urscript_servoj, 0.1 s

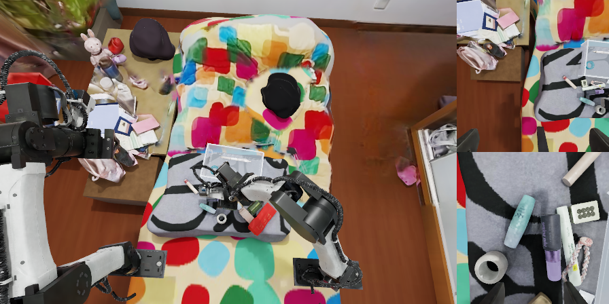R joints 50 128 68 -13 -15 -36, 234 42 91, -4 37 -93, 100 -1 -4, 49. L joints 13 77 98 -84 6 11, 276 352 478, 45 -1 -89, -1 -100 0, 94. Camera 26 17 1016, 41 1 -91, 5 -100 1
servoj([0.8787, 2.2373, 1.1807, -0.2352, -0.2648, -0.6322]) # right
rq_move(123) # right
servoj([0.2184, 1.3521, 1.7152, -1.4705, 0.1079, 0.1980]) # left
rq_move(0) # left

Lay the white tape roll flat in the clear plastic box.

servoj([0.9901, 2.1723, 0.9437, 0.0726, -0.2138, -0.5203]) # right
rq_move(125) # right
